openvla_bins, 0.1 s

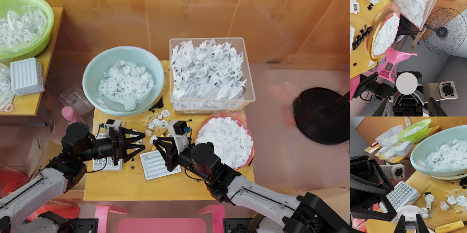R -53 77 788, -81 -39 43, 58 -46 67, 14. L -103 76 780, 94 -14 30, 8 -78 -62, 47. Camera 927, 2 -40 -92

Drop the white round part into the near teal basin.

128 128 128 128 128 128 18 130 127 129 128 128 127 130
